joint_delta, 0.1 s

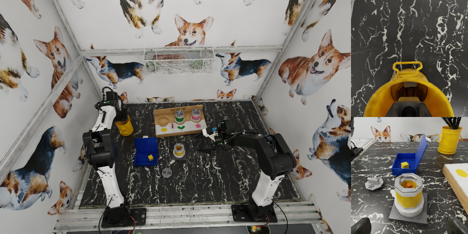R joints 16 106 55 0 -74 -51, 325 -65 115, -5 98 -21, 100 5 1, 80. L joints 8 122 107 -48 1 0, 516 385 118, 45 6 -89, 15 -99 1, 23. Camera -119 58 878, 64 -1 -77, -3 -100 -1

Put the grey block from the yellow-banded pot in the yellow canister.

R500500500500500500499 L499493476522496500489
